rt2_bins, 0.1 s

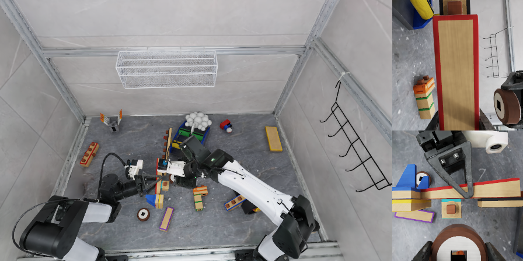R 258 17 203, 14 58 -80, 99 -11 9, 51. L 284 91 133, 35 -93 -8, -9 -12 99, 31. Camera -67 -30 912, 61 -4 -79, -5 -100 2

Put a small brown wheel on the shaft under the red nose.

0 128 128 128 128 128 128 227 129 129 128 128 127 130 255
